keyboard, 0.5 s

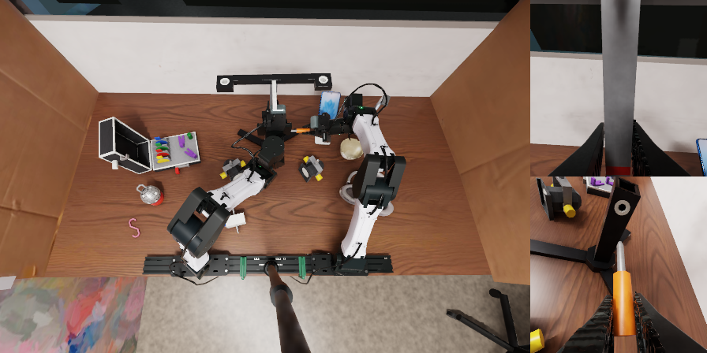R 173 762 461, -87 48 15, -4 -36 93, 15. L 39 592 447, -2 -14 99, 100 -3 2, 20. Camera 902, 2 94 33, 100 -2 0

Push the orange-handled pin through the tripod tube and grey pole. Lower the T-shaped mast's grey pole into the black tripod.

R> a8 f6 k1 x15 L> a1 f10 s1 x20
